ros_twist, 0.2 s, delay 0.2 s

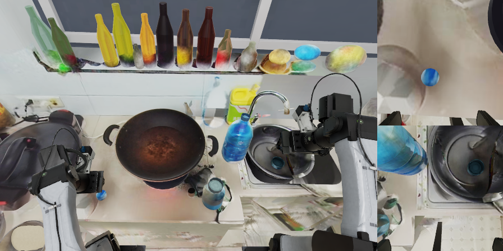R 277 -315 471, 45 3 -89, 2 -100 -3, 92. L 203 364 334, 43 1 -90, 5 -100 1, 69. Camera -102 48 988, 66 -2 -75, 0 -100 3

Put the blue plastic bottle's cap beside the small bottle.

right_twist: {linear: {x: 0.000, y: 0.000, z: 0.000}, angular: {x: 0.00, y: 0.00, z: 0.00}}
right_gripper: {position: 0.092}
left_twist: {linear: {x: -0.047, y: 0.021, z: -0.098}, angular: {x: -0.02, y: 0.01, z: -0.01}}
left_gripper: {position: 0.068}
